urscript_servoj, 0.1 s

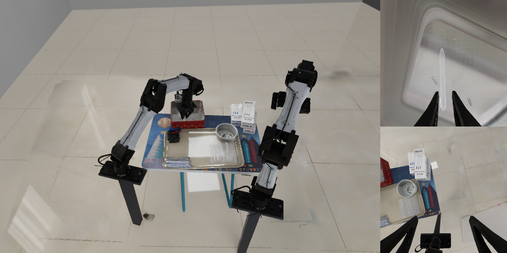R joints -13 76 97 -83 -5 -12, 275 -356 311, 49 -2 -87, 1 -100 2, 95. L joints -24 143 127 -77 -6 -68, 436 136 26, -1 12 -99, 69 -72 -9, 25. Camera -599 -182 953, 71 19 -68, 26 -96 0
servoj([-0.2209, 1.3205, 1.6983, -1.4484, -0.0891, -0.2099]) # right
rq_move(0) # right
servoj([-0.4195, 2.4997, 2.2118, -1.3424, -0.1000, -1.1877]) # left
rq_move(187) # left

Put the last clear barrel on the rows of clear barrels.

servoj([-0.4289, 2.5387, 2.2428, -1.3784, -0.1324, -1.2082]) # left
rq_move(186) # left
